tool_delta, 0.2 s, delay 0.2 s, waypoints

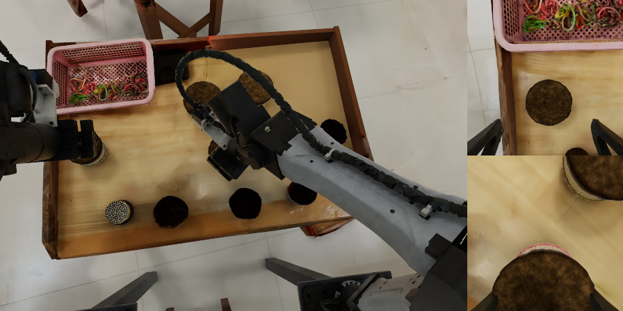R 43 584 170, -22 96 18, 64 0 77, 67. L -264 532 172, -4 94 34, 99 0 12, 93. Camera 636, 9 96 27, 100 -10 0

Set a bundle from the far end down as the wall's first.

R505497509500505497480 L498502520501501499500
